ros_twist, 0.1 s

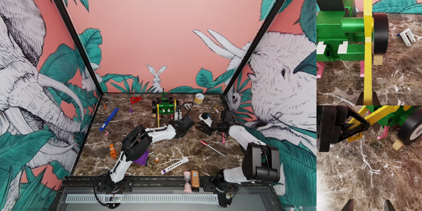R 326 -215 126, 40 73 -56, 87 -49 0, 35. L 388 -70 113, 85 1 -53, 2 -100 1, 8. Camera -118 71 880, 63 -2 -77, 0 -100 2

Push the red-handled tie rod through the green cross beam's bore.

right_twist: {linear: {x: 0.000, y: 0.000, z: 0.000}, angular: {x: -0.02, y: -0.03, z: 0.01}}
right_gripper: {position: 0.036}
left_twist: {linear: {x: 0.000, y: -0.010, z: 0.001}, angular: {x: 0.00, y: 0.00, z: 0.00}}
left_gripper: {position: 0.000}
